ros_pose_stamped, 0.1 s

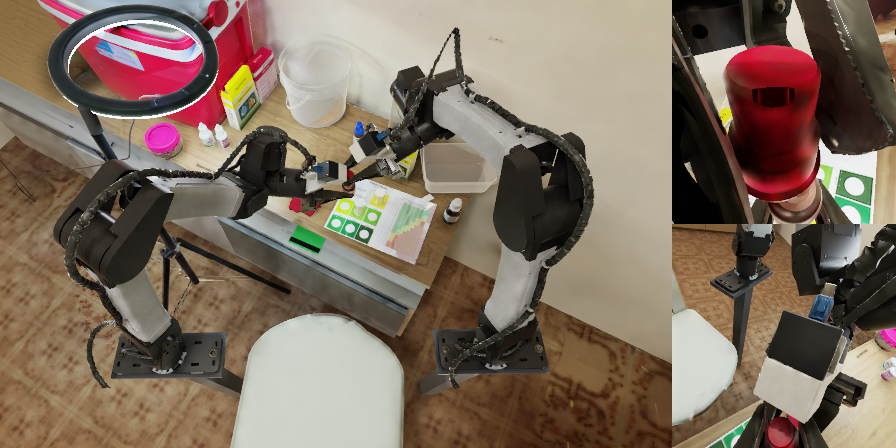R 277 -37 198, -32 84 -43, 84 47 29, 22. L 298 -40 123, 9 -94 -33, -95 1 -31, 27. Camera -147 -20 827, 46 1 -89, -1 -100 -1
right_pose: {position: {x: 0.2774, y: -0.0373, z: 0.1982}, orientation: {x: -0.360, y: -0.764, z: -0.371, w: 0.386}}
right_gripper: {position: 0.0221}
left_pose: {position: {x: 0.2977, y: -0.0396, z: 0.1230}, orientation: {x: 0.507, y: -0.640, z: 0.486, w: 0.311}}
left_gripper: {position: 0.0273}

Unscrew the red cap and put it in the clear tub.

right_pose: {position: {x: 0.2762, y: -0.0377, z: 0.1979}, orientation: {x: -0.362, y: -0.760, z: -0.371, w: 0.393}}
right_gripper: {position: 0.0000}
left_pose: {position: {x: 0.3006, y: -0.0388, z: 0.1252}, orientation: {x: 0.509, y: -0.637, z: 0.493, w: 0.304}}
left_gripper: {position: 0.0125}
